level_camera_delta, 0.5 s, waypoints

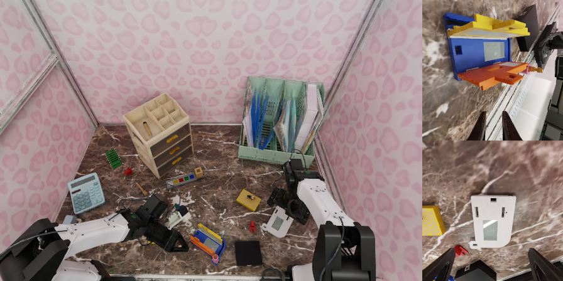R 260 827 335, 1 100 2, 82 0 -58, 93. L -103 848 222, 71 66 -24, 54 -73 -43, 20. Camera 912, -1 77 63, 100 1 0

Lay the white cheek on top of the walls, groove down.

R500528496498499501501 L501500501500500500501
